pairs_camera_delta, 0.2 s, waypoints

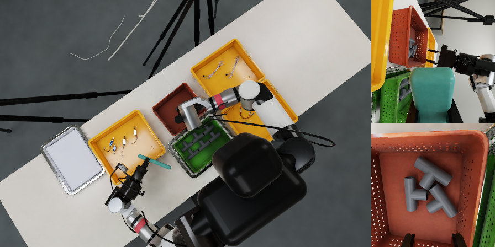R 9 -54 1159, -3 -5 100, 64 76 6, 36. L -193 186 1060, 33 -90 28, 6 -28 -96, 28. Camera 1271, 0 -11 -99

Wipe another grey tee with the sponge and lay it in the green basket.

R: position x=-53 y=-28 z=+55 rotation rx=-0.9 ry=-3.2 rz=+0.3 | L: position x=+1 y=+0 z=+0 rotation rx=-0.1 ry=+0.1 rz=+0.1 grip=-28
